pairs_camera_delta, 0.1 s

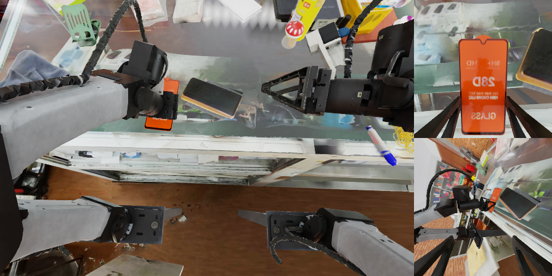R 126 -86 400, -87 -16 46, 47 -4 88, 93. L -128 -86 590, 3 -5 100, 99 10 -3, 73. Camera 556, 0 -30 -95

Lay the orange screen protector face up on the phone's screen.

R: position x=-2 y=-12 z=-13 rotation rx=+0.2 ry=-6.3 rz=+2.9 grip=+1 | L: position x=+5 y=-22 z=-28 rotation rx=+6.4 ry=+5.0 rz=-1.1 grip=-4
